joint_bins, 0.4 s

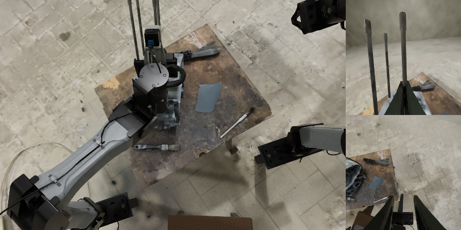R joints -12 76 98 -83 -7 -10, 277 -376 314, 49 2 -87, 1 -100 -1, 40. L joints -58 97 73 11 -39 -6, 356 -25 295, 94 -30 -17, -31 -95 -5, 7. Camera -3 -3 843, 28 1 -96, -31 -94 -10

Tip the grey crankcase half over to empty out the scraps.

128 128 128 128 128 128 111 124 147 148 121 144 141 0
